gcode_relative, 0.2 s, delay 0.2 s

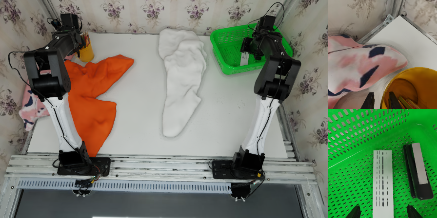R 593 -434 73, 55 -14 -83, -25 -97 0, 56. L 557 455 101, 51 48 -72, 72 -69 5, 16. Camera -150 -3 839, 45 0 -89, 2 -100 1

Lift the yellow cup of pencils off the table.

T1 G91 G1 X-0.9 Y0.8 Z8.8 A-0.1 B-0.2 C0.0 S55.7
T2 G91 G1 X0.5 Y0.4 Z-0.2 A-0.1 B0.4 C0.0 S4.7
